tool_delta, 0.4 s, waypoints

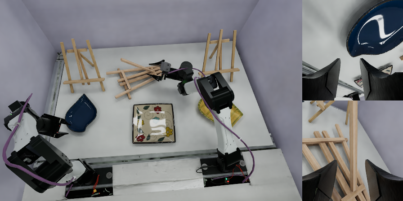R -15 773 596, -97 -12 20, 23 -48 85, 50. L -409 804 274, 9 96 25, 27 -27 92, 36. Camera 884, -1 88 47, 100 1 0

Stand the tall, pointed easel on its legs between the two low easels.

R494502578500498502501 L500500500500500500499
